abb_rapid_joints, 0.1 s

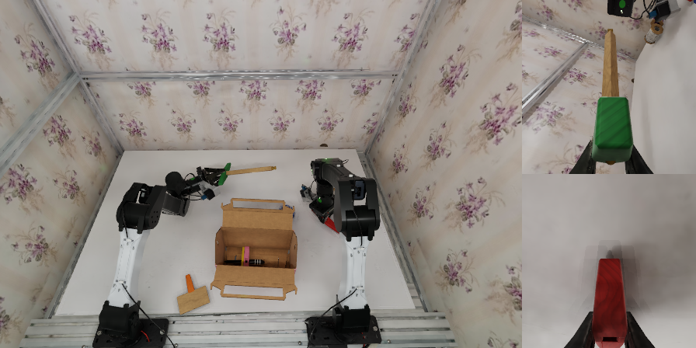R joints 2 129 96 -70 7 -37, 370 -313 16, -22 -14 -97, 64 -77 -3, 26. L joints -9 148 81 81 59 58, 522 76 103, 36 -92 13, -27 -23 -94, 26. Camera -141 -57 885, 65 -1 -76, -1 -100 1
T_ROB_R: MoveAbsJ [1.9,129.2,96.2,-70.4,7.5,-36.8], vmax, fine, tool0;
T_ROB_R: g_MoveTo 25.7;
T_ROB_L: MoveAbsJ [-9.1,147.9,80.9,80.6,59.0,58.5], vmax, fine, tool0;
T_ROB_L: g_MoveTo 25.9;

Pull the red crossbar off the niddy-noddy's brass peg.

T_ROB_R: g_MoveTo 48.8;
T_ROB_L: g_MoveTo 0.0;
